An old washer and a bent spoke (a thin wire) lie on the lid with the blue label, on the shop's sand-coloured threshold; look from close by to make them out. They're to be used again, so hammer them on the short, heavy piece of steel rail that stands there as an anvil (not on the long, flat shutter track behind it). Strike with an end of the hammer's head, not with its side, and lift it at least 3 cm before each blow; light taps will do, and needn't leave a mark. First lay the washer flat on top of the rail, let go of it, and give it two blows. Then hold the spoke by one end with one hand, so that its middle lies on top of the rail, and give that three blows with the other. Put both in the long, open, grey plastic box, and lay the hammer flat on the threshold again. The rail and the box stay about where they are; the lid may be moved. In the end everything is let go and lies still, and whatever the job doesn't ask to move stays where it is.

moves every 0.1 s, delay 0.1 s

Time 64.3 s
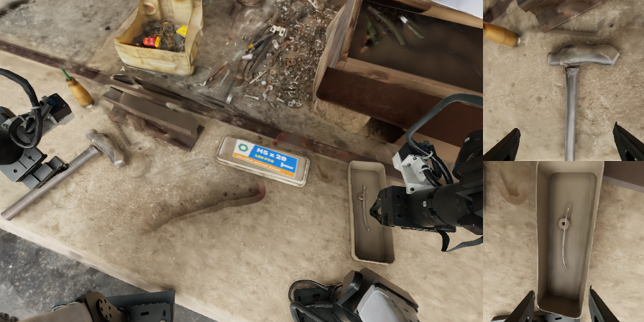C563 R575619283501598522599501490055 L410613310501589545573530438091

R503472506503500498519
R504473505503500498522
R504475505503500498514
R503481504503500498507
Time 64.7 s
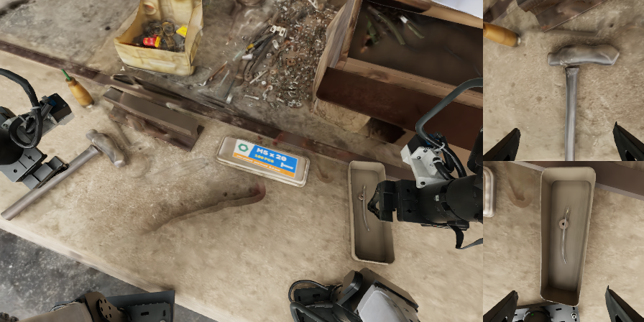C563 R575613284502597522599501490088 L410613310501589545573530438091

R503485504503500499500
R503488503
R503488504
R502489504
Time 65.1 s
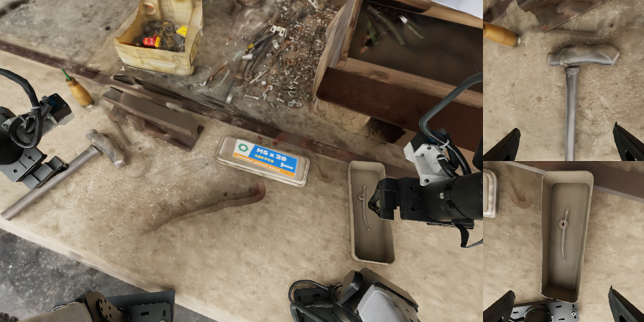C563 R576612284502597523599501490091 L410613310501589545573530438091

R502489504
R502492503
R501495502
R500497501
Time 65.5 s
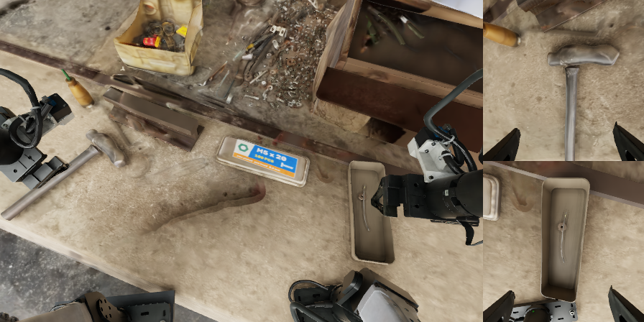C563 R576609285503597524599500490091 L410613310501589545573530438091

hold
hold
hold
hold
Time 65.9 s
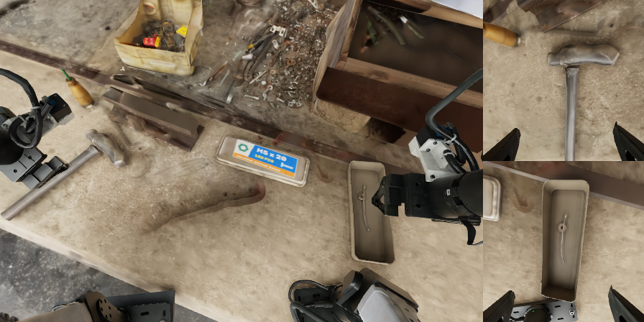C563 R576609285502597525600500490091 L410613310501589545573530438091

hold
hold
hold
hold
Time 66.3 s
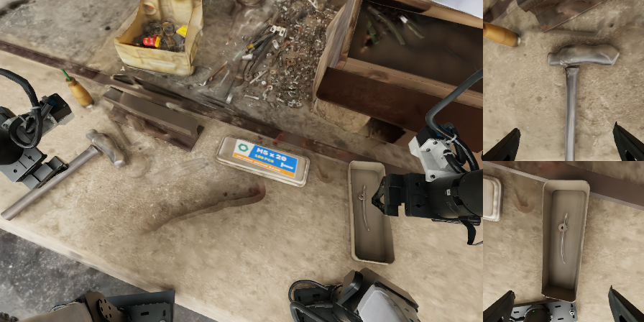C563 R576609285502597525600500490091 L410613310501589545573530438091

hold
hold
hold
hold
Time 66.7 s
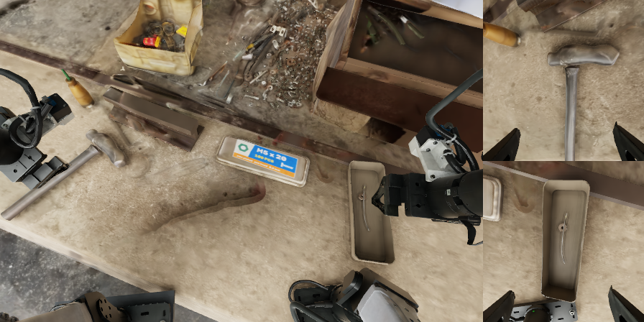C563 R576609285502597525600500490091 L410613310501589545573530438091

hold
hold
hold
hold
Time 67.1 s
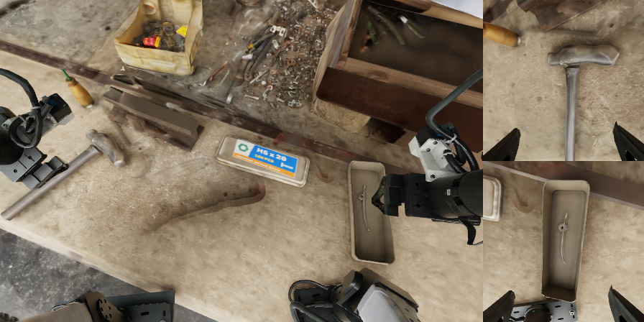C563 R576609285502597525600500490091 L410613310501589545573530438091

done
